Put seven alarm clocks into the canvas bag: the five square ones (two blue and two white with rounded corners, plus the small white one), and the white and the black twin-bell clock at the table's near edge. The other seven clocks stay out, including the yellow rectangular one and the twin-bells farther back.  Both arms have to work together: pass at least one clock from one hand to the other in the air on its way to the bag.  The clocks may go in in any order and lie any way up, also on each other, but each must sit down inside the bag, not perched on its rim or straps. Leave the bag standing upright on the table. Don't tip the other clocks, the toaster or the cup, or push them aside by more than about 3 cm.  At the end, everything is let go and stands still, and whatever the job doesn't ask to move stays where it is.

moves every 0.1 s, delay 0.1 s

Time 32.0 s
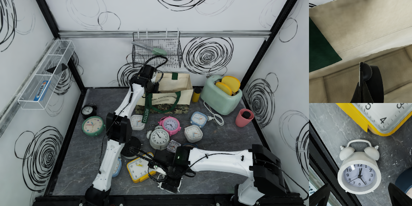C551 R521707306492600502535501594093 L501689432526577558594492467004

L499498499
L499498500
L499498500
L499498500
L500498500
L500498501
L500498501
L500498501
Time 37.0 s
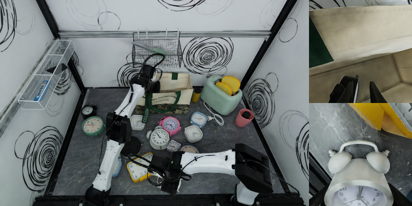C551 R522718304499600500535500594085 L507688432538573556592470477028

R507470498499500498490 L503471508502494478500
R506456497498499499490 L500471509503495480500
R504445497497498501490 L499471510504496481500
R502434508498494506490 L500470510504497481500
R503429519498491509490 L502469509504497480500
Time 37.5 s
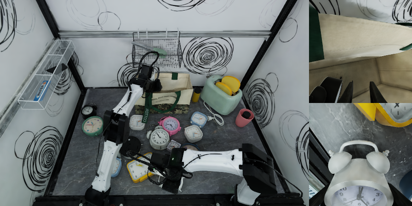C551 R523706304501600498534501594085 L510684432551566556584449483028

R502431543499488514490 L505466508503498477500
R500435560499485517490 L506464506502498475500
R499440574501483521490 L507463503498498472500
R497444578503482523490 L507463501494498470500
R497452579504482523490 L506472499487498471500
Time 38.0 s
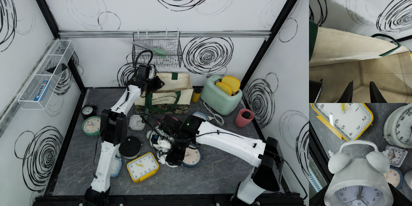C551 R523682332479598500528506596085 L515677432566551554566426489028

R496457578504483523490 L504483498481497473500
R497462570504485521490 L502488496478497478500
R496465561505487519490 L502492493476498481500
R495472540504490515490 L502496492476499485500
R495478525503492511490 L500500495478499488500
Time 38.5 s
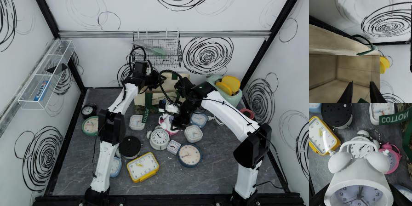C551 R525671365459591503519505598085 L517666429578542548542410510028

R495485510502494507490 L498493494479498488500
R494489503502495505490 L495485491479497486500
R495493500502497504490 L492481490482496486500
R494494501502497503490 L490479490484496486500
R494494501502498503490 L488480485485496488500
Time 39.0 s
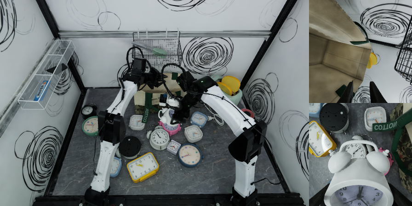C551 R524670367456590503516504599085 L518661426582540541528409531028

R495494501502498503490 L488482482487497490500
R495494501502498503490 L486485480490497493500
R496494502502498503490 L486489480493497495500
R495494502502498503490 L483493481496496498500
R496494502502498503490 L481498482498495500500
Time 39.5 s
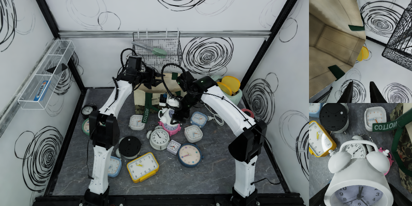C551 R524670367456590503516504599085 L513651416584536541516412544028

R496494501502498503490 L478503478501495501500
R496494501502499503490 L477510474502495503500
R497495501 L475517470505495505512
R498495500 L475518470509495507512
R500496500 L474522458516496512507
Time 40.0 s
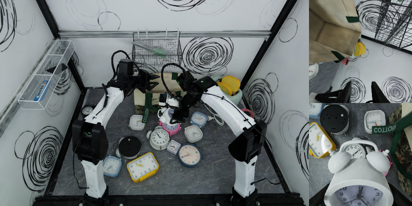C551 R523669368454589504515503599085 L505645402581532548515408535039

R500497499 L473523448522496515500
R501497499 L475527444526496519500
R501497499 L478527447528496521500
R501497499 L487531455526496521500
R501497499 L496537459523497521500
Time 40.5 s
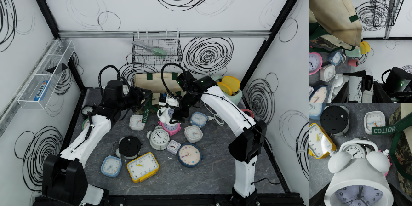C551 R523669368454589504514503599085 L495646377573526563531405504040

R501497499 L507546477514498518500
R501497499 L514553493506498515500
R501497499 L520552502497502511500
R501498499 L522552500490505508500
R500498499 L515546501489505507500
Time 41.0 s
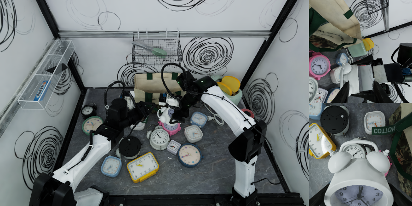C551 R523669368454589504514503599085 L502653368573525564541410488040

L508539501490503506500
L504534502491501506500
L503533502492501506500
L503533502492501505500
L503533502492501505500
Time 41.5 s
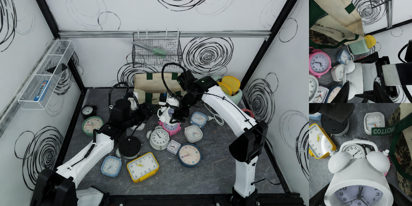C551 R523668368454588504514503599085 L503655368573527563542410489040

L502530501492501505500
L501523499494501504500
L500515497496500503500
L500509497
L500506498
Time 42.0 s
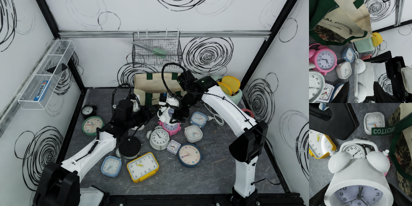C551 R523668368454588504514503599085 L504662368573533560546411494040

L499503500
hold
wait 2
L507501504
L514503507502500500500
L516506511501500500500
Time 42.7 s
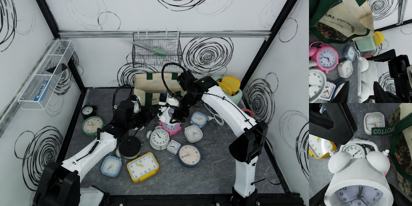C551 R523668368454588504514503599085 L506665368572536559547412496040

L513503514
L506494513503499498500
L504485510504499497500
L503481507505499497500
L503481507505499497500
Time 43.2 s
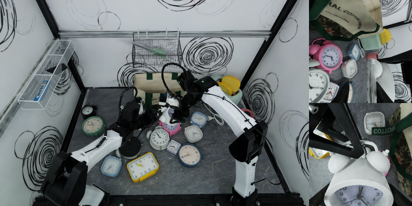C551 R523669368454589504514503599085 L508670370571539558549413498040

L503482506505499497500
L503482506504500497500
L503484505504500497500
L502490503502500498500
L501497501
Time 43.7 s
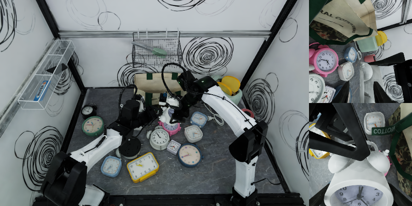C551 R523669368454589504514503599085 L509666371572535560548412495040

hold
L500500500499500500461
L500501500499500500461
L500501500500500500483
hold
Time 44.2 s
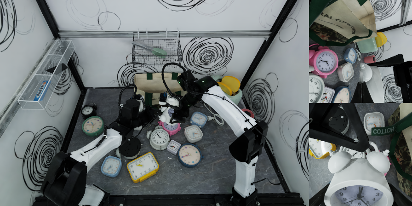C551 R523668368454588505515503599085 L508666372571536561548412495004

hold
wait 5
R503499498498500499514
R506497496497499499509 L501499499
R511483491497498500507 L501499499
R514470487498497502500
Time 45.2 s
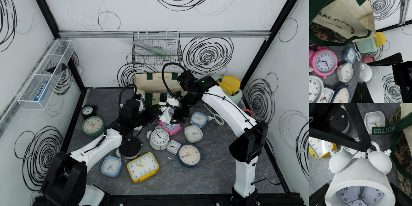C551 R524667367454589504515503599093 L509665372572534560547412494004

R526464485500497502500 L497501501499499500498
R536465482500496502500 L493500504497497499498
R552472482501501502500 L492496513493493495498
R562475484503505503500 L494493522488491492498
R565493494497521500500 L493480548482484484498
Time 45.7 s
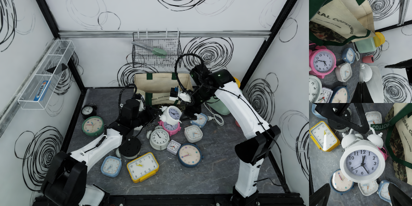C551 R539656364452587507518502598093 L509665374572534561544410499004

R562508507491535498500 L492467570478478478498
R554534528480552497500 L491463576480477477498
R553555544473565497500 L490466571482479479498
R548562552472575498500 L491478550486484485498
R543565553472581499500 L492486536489488490498
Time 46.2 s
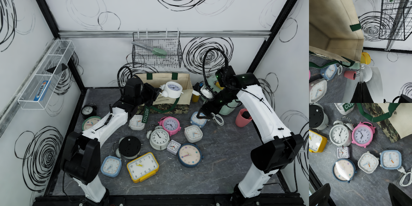C551 R562665371462591515571519568093 L509650401566527570518404521004

R535560553475585499500 L494497518492493495498
R532555553478587498500 L495501509495496498498
R522559546479580493500 L496505503496497500498
R514561540478572489500 L498506501497498501498
R505556533481552488500 L498506501497498501498
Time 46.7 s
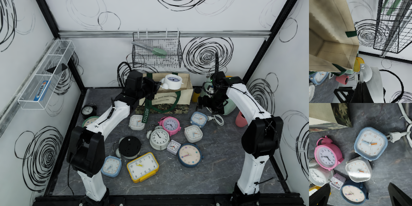C551 R570686387479597513596523482093 L509649404565527571513404525004

R499551525484535488500 L497506502497497501498
R500542513488519491500 L495506503497497501498
R503534506492510493500 L495506503497497501498
R507522500494505494500 L495505502497497501498
R507513500496503495500 L496506502497497501498
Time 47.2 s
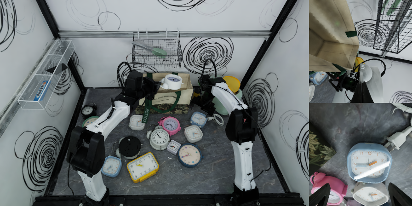C551 R568703397489599504584511447093 L509649404565528571513404525004

R507509500497502495500 L496505502497498501498
R507509499497501495500 L497503502
R507509498497501495500 L498501502
R507510498497501495500
R506509498497501496500 L500495501
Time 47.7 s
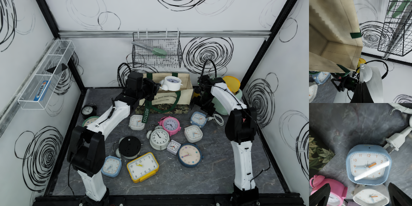C551 R569704397491600503583509445093 L508652404563531571514405529004

R504506498498500497500 L501494500
R502502499 L501496500
L500497500
L500497500
L500498500
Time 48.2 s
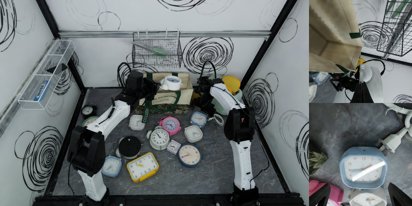C551 R571706397494600501583505444093 L509651405563531571514405529004

L501498500
L500498500
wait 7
R502500500499500500500 L502509509496501498498
R505502499498499499500 L503519519491502497498
R504502500 L507526532488503496498
R503505499 L508535538484504497498
R502507498498500499500 L507535533486505499498
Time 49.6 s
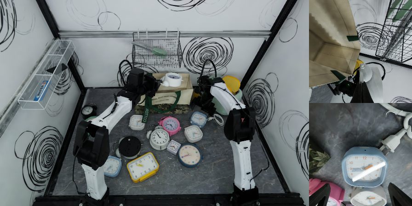C551 R570705397494600502583506445093 L511654415565531569511406533004

R502507497 L506531525488506501498
R503506497 L504526517491506503498
R503507497 L503522515493506504498
R503507497 L501522513495506506498
R503506497 L500525512496507508498
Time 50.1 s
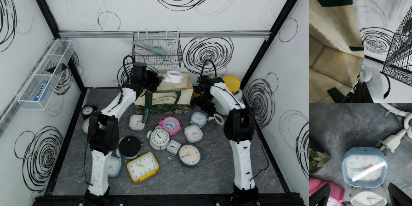C551 R570705397494600502583506445093 L513658425568536564512408538004

R503505498 L500527510498507509498
R502504500 L499528509499507510498
R501503500 L498528508501507513498
R501502500 L496528509503506514498
R500502500 L495529507506507517498
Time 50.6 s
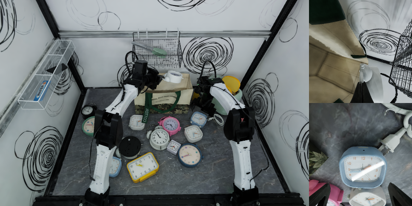C551 R571706397495600500583504445093 L514662431568540562524408532004

L495532506507507519498
L496541502507508522498
L497548498507510525498
L498548495507511527498
L497547493507511528498
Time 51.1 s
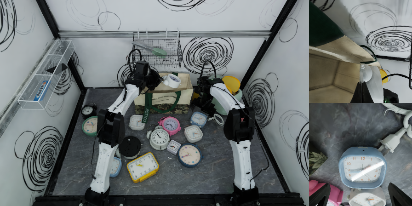C551 R571706397495600500583504445093 L513670433564547561547413517004

L495543493507510528498
L495537493506510527498
L493537493505511527498
L491539494503511528498
L490537495502510527498
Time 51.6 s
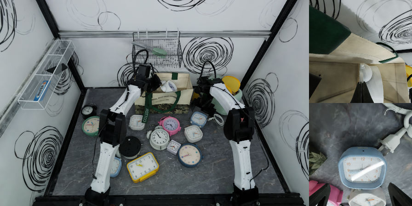C551 R571706397495600500583504445093 L511678433555557561571430502004

L490534494501510526498
L491531493500510525498
L491529493500510524498
L490527492500511524498
L490526491500511524498
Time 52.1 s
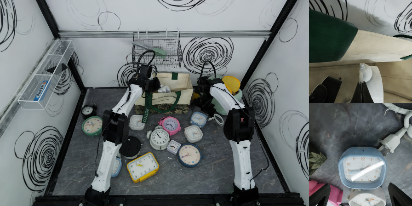C551 R571706397495600500583504445093 L507684433544568559587451491004

L489524492501512525498
L489523492501512525498
L489521492502513526498
L489520493502514526498
L493510494503512521498
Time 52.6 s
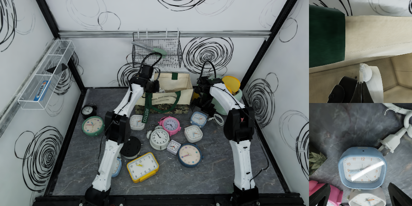C551 R571706397495600500583504445093 L504688433533575558594475478004

L496500496504510516498
L498499495502507511498
L500498496502506507498
L502498497502505505498
L502498497502504504498
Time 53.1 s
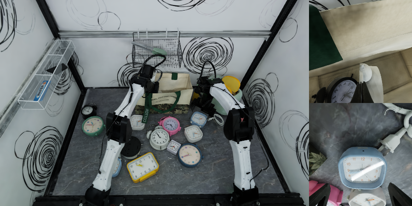C551 R571706397495600500583504445093 L502689432529577557595485472004

L502498497501503503498
L501498497501503503498
L499497496
L498497496
L497497496
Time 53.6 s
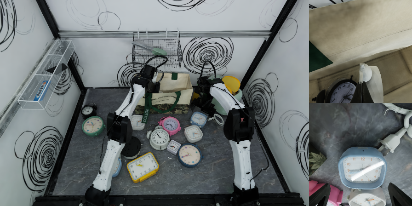C551 R571706397495600500583504445093 L504689433529576558594488468004

L497497497
L497497498
L497498498
L498498498
L499498498
L499498499
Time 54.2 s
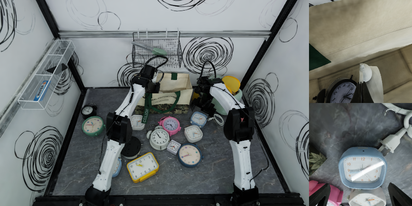C551 R571706397495600500583504445093 L503689432529577557594489468004

L499498500
L500498500
L500498500
L500498500
hold
L501498501
L501498501
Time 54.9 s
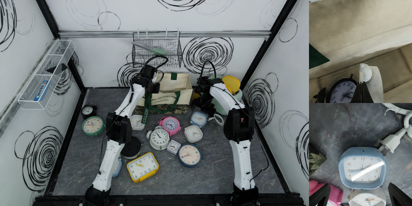C551 R571706397495600500583504445093 L503689431528577557594489468004

L501498501
L501498501
L501498501
R502501500 L501498501501500500526
R503501501 L500498502501500500526
R502501501 L500498502501500500518
L501498501
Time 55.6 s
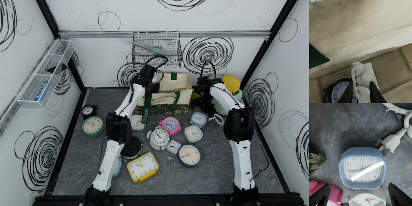C551 R571706397495600500583504445093 L503689431528577557594489468028

L501498501
L501498501
L500498502
L500498501
L501498502
L501498502
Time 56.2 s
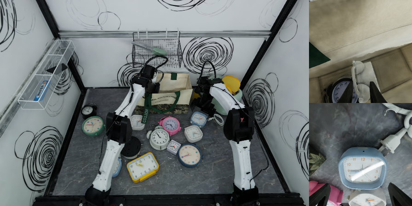C551 R571707397495600500583504445093 L503689431528578557594489469028

L501498502
L502498504
L502498504
R501503500499500501500 L502498504
R501507499498499500500 L501498504
R500513498496499500500 L502498504
R499518496495500500500 L502498504
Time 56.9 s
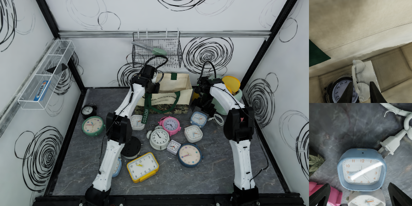C551 R571708397495600499584503445093 L502689430527578556594489469028

R498524497495500500500 L502498504
R498528498496500500500 L502498504
R496520500500500500500 L501498504
R494512501504501501500 L501498503
R495513497501501501500 L501498503
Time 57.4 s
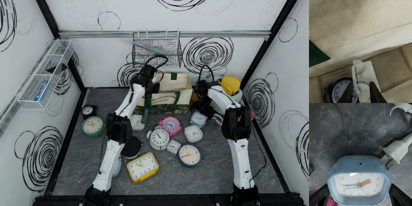C551 R572716397497600496584500445093 L503689431527578556594489469028

R497510493498501501500 L502498503
R497501495 L502499503
R497500494 L501499503
R496500494 L501498502
R496500494 L501498502
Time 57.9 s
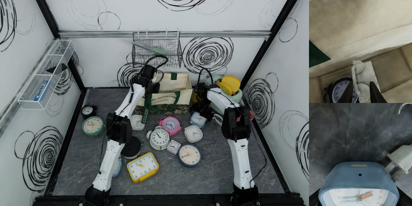C551 R572719397497600496584500445093 L503689431528578557594489469028

R496500494
R496500494
R497499494
R497498496
R498496498
